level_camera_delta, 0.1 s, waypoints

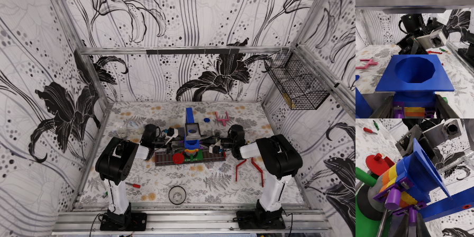R 123 773 478, -98 14 15, -2 -78 62, 11. L 23 749 455, 99 13 4, 4 0 -100, 54. Camera 897, -1 77 64, 100 1 0

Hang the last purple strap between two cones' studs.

R501500497519500500489 L498511497494498503460
